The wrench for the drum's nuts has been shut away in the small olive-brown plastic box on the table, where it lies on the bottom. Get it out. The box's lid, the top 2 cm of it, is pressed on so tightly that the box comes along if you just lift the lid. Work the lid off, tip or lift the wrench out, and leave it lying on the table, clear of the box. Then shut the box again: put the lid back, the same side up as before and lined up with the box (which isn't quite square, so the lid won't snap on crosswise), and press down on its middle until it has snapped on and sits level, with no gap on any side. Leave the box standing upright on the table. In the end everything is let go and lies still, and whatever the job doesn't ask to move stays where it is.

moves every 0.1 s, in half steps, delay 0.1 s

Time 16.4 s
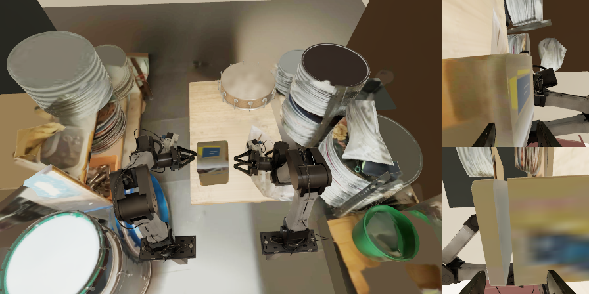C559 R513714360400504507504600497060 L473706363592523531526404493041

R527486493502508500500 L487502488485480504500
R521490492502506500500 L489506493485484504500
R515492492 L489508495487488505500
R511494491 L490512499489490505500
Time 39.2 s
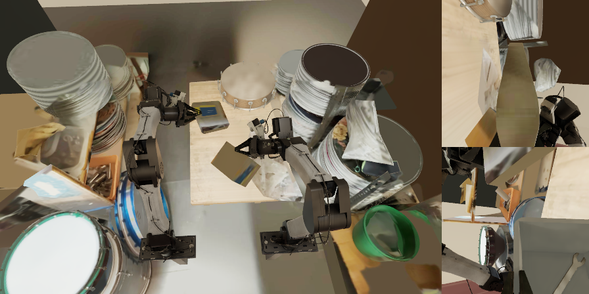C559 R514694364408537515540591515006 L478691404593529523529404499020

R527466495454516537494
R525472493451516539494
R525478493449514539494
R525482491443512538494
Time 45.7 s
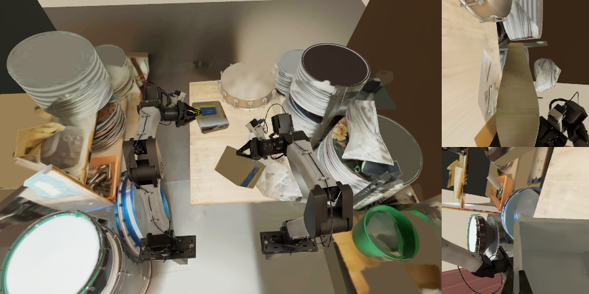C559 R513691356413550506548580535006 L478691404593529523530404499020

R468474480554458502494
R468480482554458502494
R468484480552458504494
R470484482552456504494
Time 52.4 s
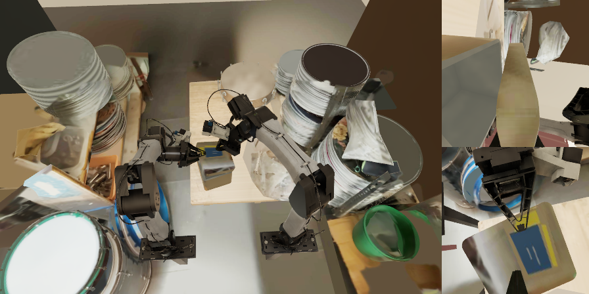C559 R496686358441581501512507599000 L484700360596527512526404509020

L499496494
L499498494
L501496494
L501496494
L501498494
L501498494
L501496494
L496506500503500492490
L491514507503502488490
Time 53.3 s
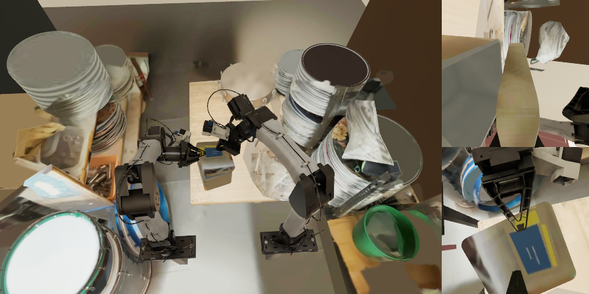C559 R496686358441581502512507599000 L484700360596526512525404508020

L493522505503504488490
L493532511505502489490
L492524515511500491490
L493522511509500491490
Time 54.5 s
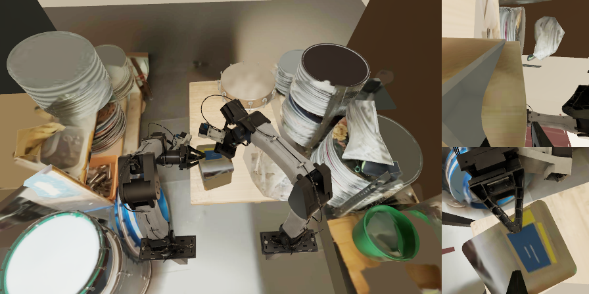C559 R494692359450586509528506596000 L483705359598519509518402508031

R499544510495542475500 L449514502510498499500
R499550512495542475500 L443514506520500502500
R498550514495542475500 L437512503523486507513
R499548512495542475500 L436512499525472509513
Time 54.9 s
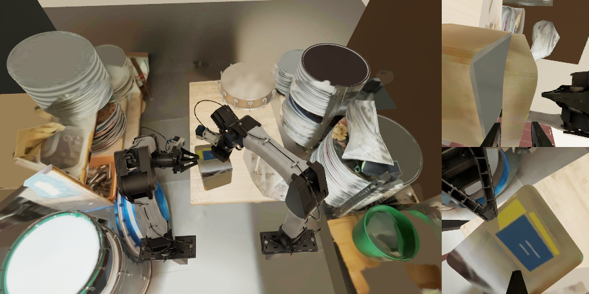C559 R493699360463592515545504589000 L474705359598516513515402509038

R501548510498532482500 L437502487509460507517
R501544510501522490500 L440486479492454499512
R512552501497512488500 L462482484481466494506
R519562488490506483500 L483492486471480487500
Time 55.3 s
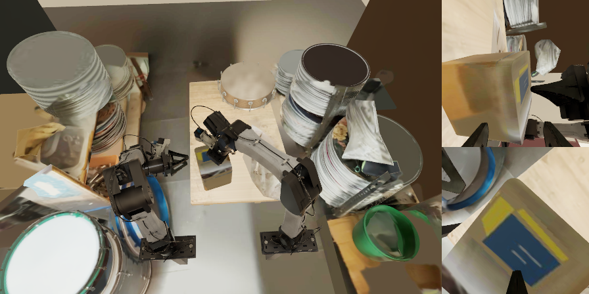C559 R493706361472594518556501583000 L464705357591519537520402500055

R522566480484504480500 L497504492475492487500
R527578473478502477500 L496506496485494492500
R534594464473502471500 L496504498491496495500
R543608457470502466500 L496504496493496495500
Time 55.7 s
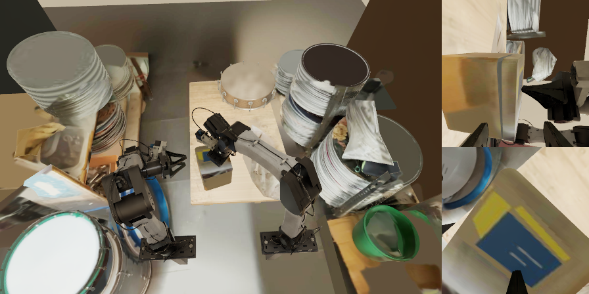C559 R494708360473595517557501582000 L464705357591519537517402507055

R548612453468502464500 L496502496494498497500
R554622446464502460500 L496502496494498497500
R552620448464502460500 L496502498
R552618448464502462500 L494502499
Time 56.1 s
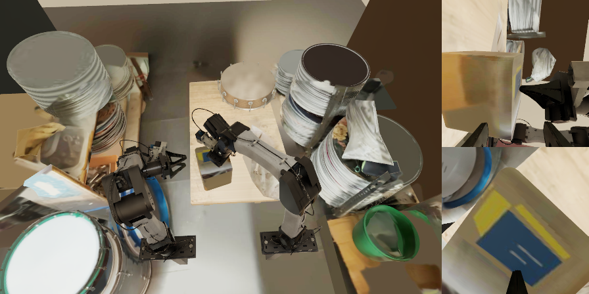C559 R494708360473595517557502582000 L465705357591518537517402508055

R552614448466502462500 L494502499
R552612448466502462500 L494502499
R539588460475502471500 L494502501
R525566475482502480500 L494504501
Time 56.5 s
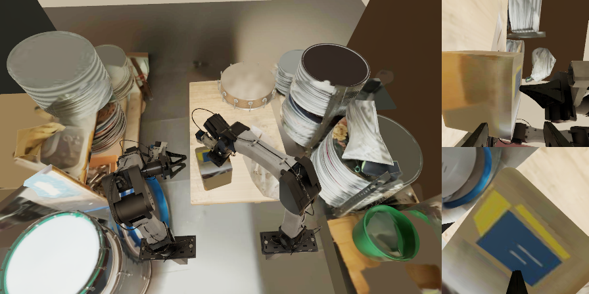C559 R494708360473595517557501582000 L465705357591518537516402509055

R518558480486500482500 L494502501
R509532489491500489500 L494502501
R503510494497500494500 L494502501
R494484503502500500500 L494502501
R491478505504500502500 L494502501
R492450503 L494502501
R494420503 L496502502
R487414511506500505500 L498504502
R493416511507502505534 L498502502
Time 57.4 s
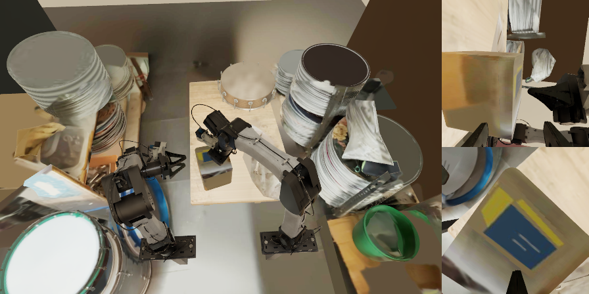C559 R494699360473595517557502582000 L464705357591518537516402509055

R501428506504502500534
R505432507504504500520
R499450512504504502500
R509462511504506502526
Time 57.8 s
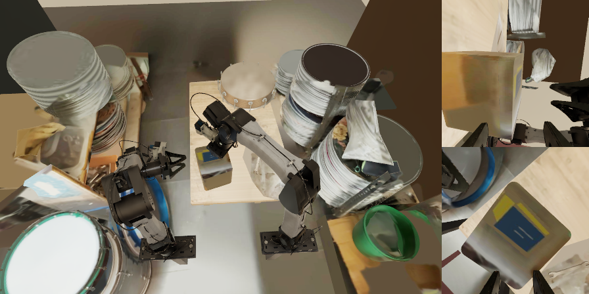C559 R494689359473595517557501582034 L464705357591518537516402509055

R517472506502506500526
R523470507502508500512
R523464509504508502500
R519460510506508503500
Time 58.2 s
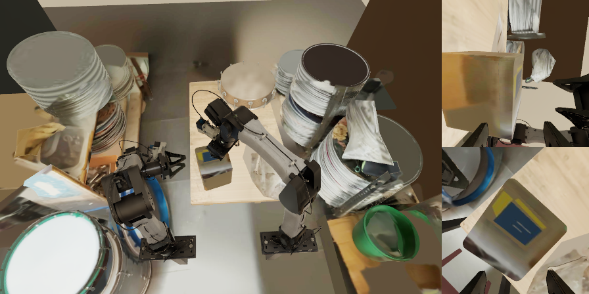C559 R497689359475595516559502581059 L464705357591518537516402509055

R519460508508506503500
R519458508507506505500
R521458506507506505500
R520454504509506505500
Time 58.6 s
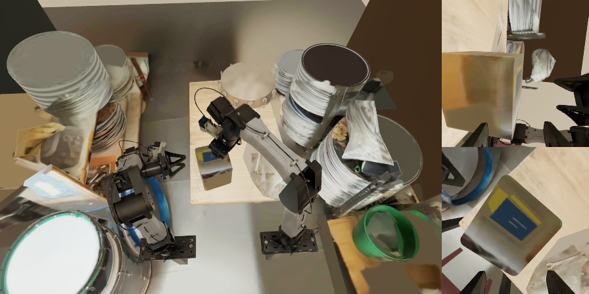C559 R499688360476596515560502580059 L464705357591518537516402509055

R514454504509504505500
R512454503509504505500
R510456503511504507500
R510460503509504507500
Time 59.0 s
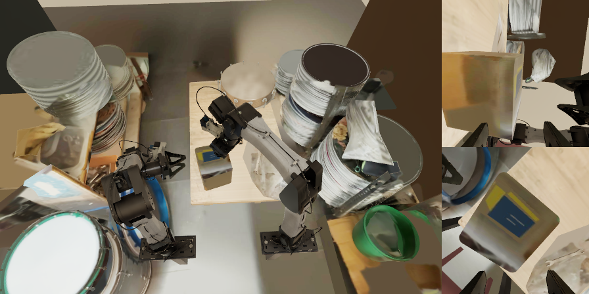C559 R500687360476596515561502579059 L464705357591518537516402509055

R510460503509504505500
R510462503509504505500
R509464505509504505500
R508464503509502505500
R508464503509502505500
R508464503509502505500
R508464503509502505500
R508464503509502505500
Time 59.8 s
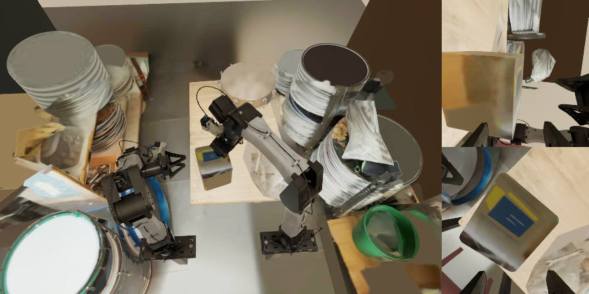C559 R500687359476596516561502579059 L464705357591518537516402509055

R508466503507502505500
R506476503506502503500
R504490502
hold
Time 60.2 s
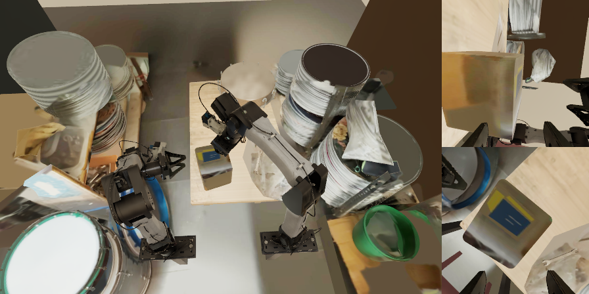C559 R501682360474594520561501579059 L464705357591518537516402509055

hold
hold
hold
hold
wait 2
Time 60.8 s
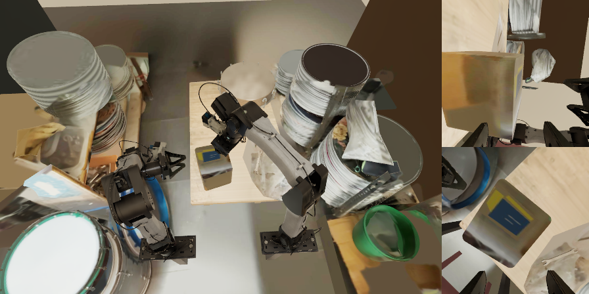C559 R501682360474594520562501579059 L464705357591518537516402509055

hold
hold
hold
hold
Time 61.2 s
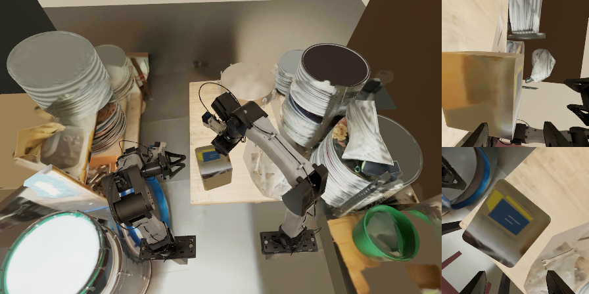C559 R501682360474594520562501579059 L464705357591518537516402509055

hold
hold
hold
hold
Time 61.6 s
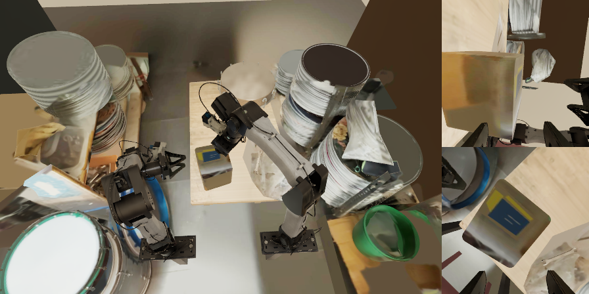C559 R501682360474594520562501579059 L464705357591518537516402509055

done
